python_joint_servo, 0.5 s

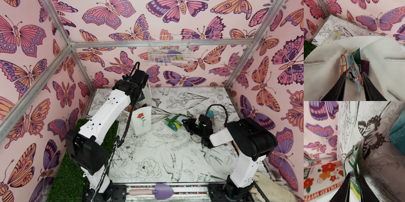R joints 17 111 31 50 -14 74, 392 -141 31, 74 49 -47, -32 -36 -88, 19. L joints -27 104 106 -64 -25 -45, 418 177 257, 57 19 -80, 40 -92 7, 37. Camera -52 69 798, 64 0 -77, -1 -100 -1
right.servo_j([0.303, 1.936, 0.544, 0.869, -0.248, 1.291])
right.gripper.move(0.019)
left.servo_j([-0.471, 1.820, 1.857, -1.113, -0.443, -0.777])
left.gripper.move(0.037)

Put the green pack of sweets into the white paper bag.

right.servo_j([0.308, 1.928, 0.555, 0.845, -0.252, 1.309])
right.gripper.move(0.013)
